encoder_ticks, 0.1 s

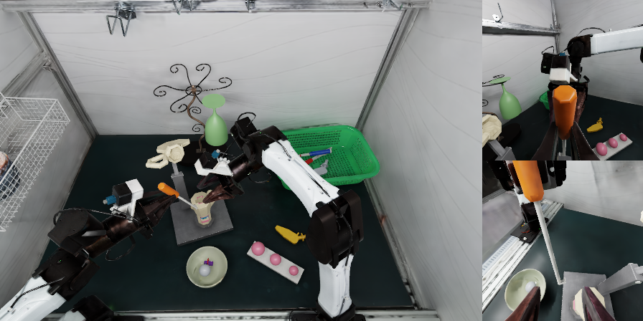R joints 31 110 108 -71 -61 -73, 270 28 270, -33 82 -46, 92 38 3, 45. L joints -33 38 33 11 21 3, 211 98 344, 58 -81 9, -80 -59 -9, 16. Camera -140 -65 878, 65 0 -76, -1 -100 0
2399,3299,3275,1239,1349,1214,45,1667,2480,2427,2168,2284,2086,16

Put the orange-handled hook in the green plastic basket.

2434,3274,3323,1243,1320,1272,44,1734,2489,2393,2193,2445,2114,0
